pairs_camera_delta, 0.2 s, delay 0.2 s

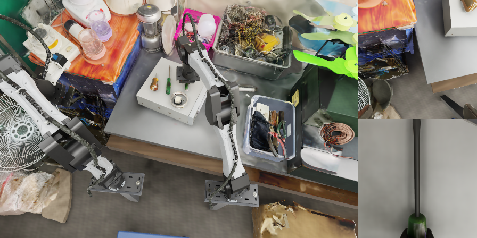R 37 -168 980, -3 31 95, 100 1 3, 17. L -380 -95 726, 24 -6 97, 91 37 -20, 92. Camera 884, 2 -47 -88

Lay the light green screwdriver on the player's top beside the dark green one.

R: position x=-2 y=+1 z=+3 rotation rx=+0.8 ry=+1.3 rz=-0.1 grip=+21 | L: rotation rx=+0.1 ry=+0.0 rz=+0.0 grip=+1
